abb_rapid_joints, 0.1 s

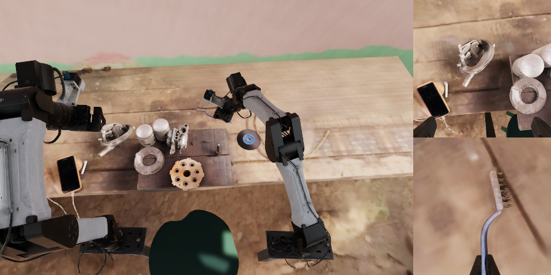R joints 21 149 127 -46 -27 -43, 514 -31 25, 15 54 -83, 94 -34 -5, 7. L joints 13 77 97 -83 7 12, 280 351 312, 46 -2 -89, -2 -100 1, 95. Camera -92 -4 872, 50 1 -86, 2 -100 0
T_ROB_R: MoveAbsJ [21.0,148.7,127.0,-46.5,-26.7,-43.3], vmax, fine, tool0;
T_ROB_R: g_MoveTo 6.8;
T_ROB_L: MoveAbsJ [12.8,77.3,96.5,-82.8,7.2,11.8], vmax, fine, tool0;
T_ROB_L: g_MoveTo 94.6;

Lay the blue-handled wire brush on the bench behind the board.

T_ROB_R: MoveAbsJ [21.0,149.4,126.7,-43.7,-25.6,-43.3], vmax, fine, tool0;
T_ROB_R: g_MoveTo 0.0;
